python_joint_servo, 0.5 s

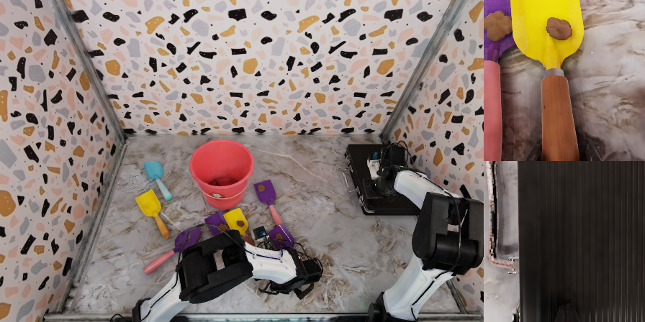R joints -11 105 70 -29 6 -16, 414 -410 75, 41 -19 -89, -1 -98 21, 0. L joints -74 126 78 -55 -47 -102, 215 10 14, 67 35 -66, 41 -91 -7, 28. Camera -132 58 876, 65 0 -76, 0 -100 0
right.servo_j([-0.194, 1.839, 1.214, -0.508, 0.112, -0.273])
right.gripper.move(0.000)
left.servo_j([-1.294, 2.207, 1.368, -0.967, -0.823, -1.773])
left.gripper.move(0.028)

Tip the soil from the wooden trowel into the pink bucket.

right.servo_j([-0.185, 1.863, 1.191, -0.556, 0.099, -0.256])
left.servo_j([-1.284, 2.216, 1.345, -0.980, -0.843, -1.764])
left.gripper.move(0.019)
